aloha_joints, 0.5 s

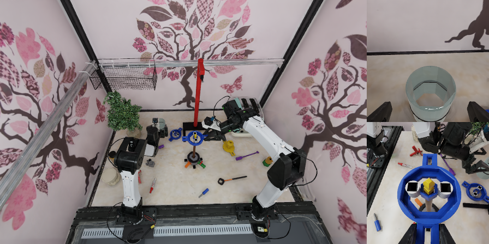R joints 21 99 95 -66 -49 -64, 304 -59 262, -4 79 -61, 100 5 0, 24. L joints -11 118 51 51 -7 -2, 520 221 91, 96 -7 -27, -7 -100 -1, 87. Camera -127 63 894, 65 -1 -76, -3 -100 -1
[-0.200, 2.060, 0.891, 0.889, -0.114, -0.043, 0.99, 0.363, 1.732, 1.658, -1.158, -0.857, -1.112, 0.27]

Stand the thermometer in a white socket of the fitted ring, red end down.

[-0.200, 2.061, 0.891, 0.889, -0.114, -0.043, 1.00, 0.362, 1.730, 1.302, -0.755, -0.862, -1.114, 0.00]
